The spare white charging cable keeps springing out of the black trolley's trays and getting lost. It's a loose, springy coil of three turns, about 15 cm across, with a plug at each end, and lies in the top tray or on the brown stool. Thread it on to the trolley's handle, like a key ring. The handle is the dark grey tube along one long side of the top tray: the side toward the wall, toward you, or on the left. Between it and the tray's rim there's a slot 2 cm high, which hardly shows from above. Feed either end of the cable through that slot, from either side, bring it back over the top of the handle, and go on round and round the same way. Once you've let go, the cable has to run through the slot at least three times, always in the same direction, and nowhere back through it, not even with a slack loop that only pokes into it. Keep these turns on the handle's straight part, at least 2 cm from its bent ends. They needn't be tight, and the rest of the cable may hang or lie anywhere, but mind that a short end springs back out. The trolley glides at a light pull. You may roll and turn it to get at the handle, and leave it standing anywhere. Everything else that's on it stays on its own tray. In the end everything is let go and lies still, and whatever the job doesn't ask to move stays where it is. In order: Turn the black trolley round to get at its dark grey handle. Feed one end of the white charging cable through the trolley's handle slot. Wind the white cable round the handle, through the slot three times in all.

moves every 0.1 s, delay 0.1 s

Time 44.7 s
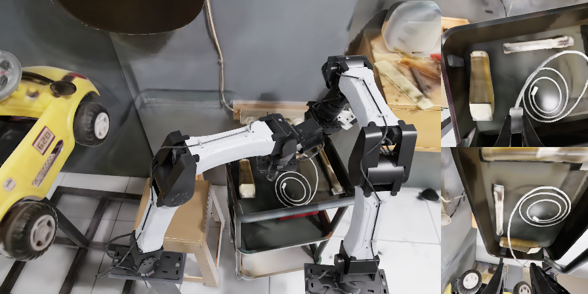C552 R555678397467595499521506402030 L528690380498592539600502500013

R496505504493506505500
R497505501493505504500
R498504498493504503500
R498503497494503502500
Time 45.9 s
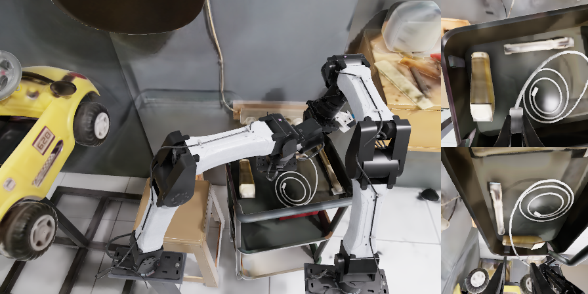C552 R554680398463593493515499401030 L527690380498592539600502500013

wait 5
R492512502503498507500
R485524503505496514500
R480533504507494518500
R479528508510494518500
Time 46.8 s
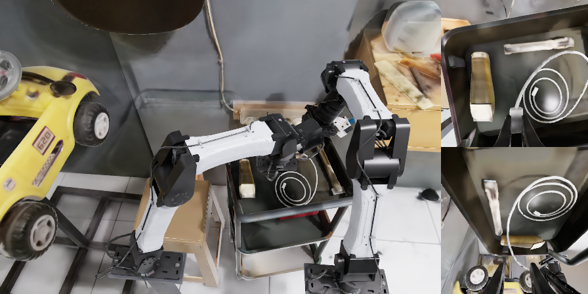C552 R551688396455589490516497401030 L527690380498592539600502500013

R480518513514494516500
R481512512513496512500
R484508509511497507500
R486505507509498504500
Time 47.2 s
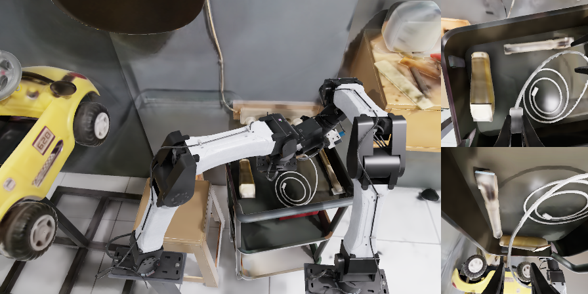C552 R547696398444583493519505402030 L527690380498592539600502500013

R488503505507498503500
R488502503506498502500
R487502501505498502500
R489501499504498502500
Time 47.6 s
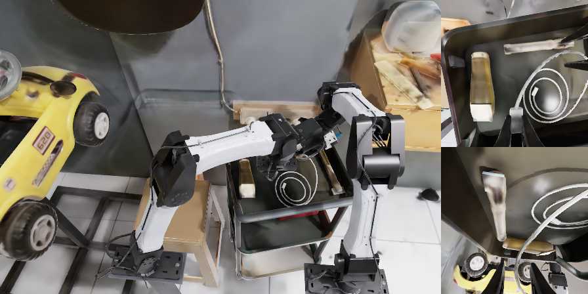C552 R546698400443582496519508402030 L527690380498592539600502500013

R489501499503499502500
R489502499503499501500
R490501499503499501500
R492499498503499501500
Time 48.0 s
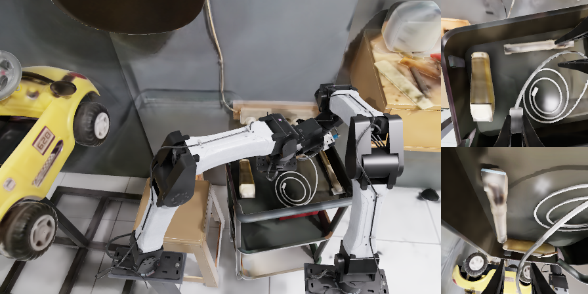C552 R544700400443582496520509402030 L527690380498592539600502500013

R494498499503499501500
R494497498
R494496498
R494496498
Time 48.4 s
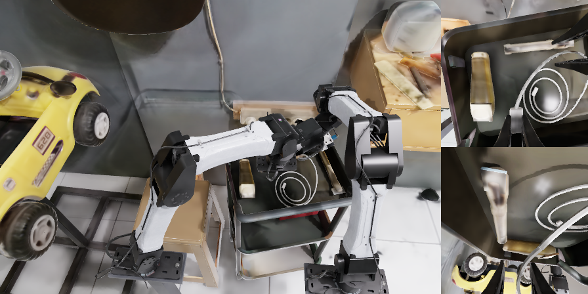C552 R544700400443582497520510402030 L527690380498592539600502500013

R495496498
R497496500
R498497500
hold
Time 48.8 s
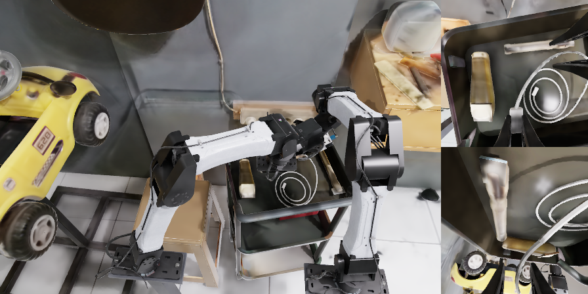C552 R543699399442581498520512403030 L527690380498592539600502500013

hold
hold
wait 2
R501500500500500500470
R501500500500500500470
